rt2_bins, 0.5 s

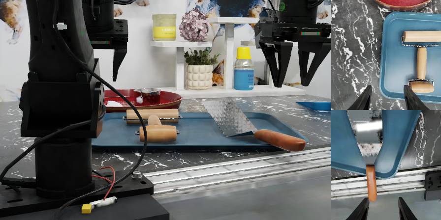R 59 -74 116, 5 0 -100, -14 -99 -1, 47. L 245 194 118, 37 -11 -92, -31 -95 -1, 52. Camera -454 385 187, 89 -41 -18, -42 -91 0

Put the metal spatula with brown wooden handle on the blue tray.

0 128 128 128 128 128 128 121 128 128 128 128 128 128 109
